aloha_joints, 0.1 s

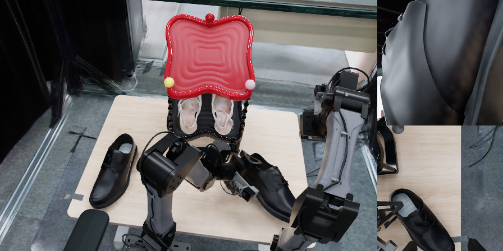R joints -14 78 97 -84 -6 -14, 278 -227 293, 44 2 -90, 3 -100 -1, 53. L joints -32 95 28 39 31 95, 278 -94 69, 35 -84 -42, -32 31 -89, 91. Camera -366 54 974, 68 7 -73, 13 -99 1
[-0.564, 1.651, 0.485, 0.673, 0.550, 1.664, 0.99, -0.241, 1.356, 1.700, -1.461, -0.113, -0.242, 0.58]

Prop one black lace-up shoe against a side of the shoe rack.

[-0.542, 1.603, 0.466, 0.628, 0.568, 1.686, 1.00, -0.191, 1.350, 1.641, -1.413, -0.129, -0.431, 0.49]
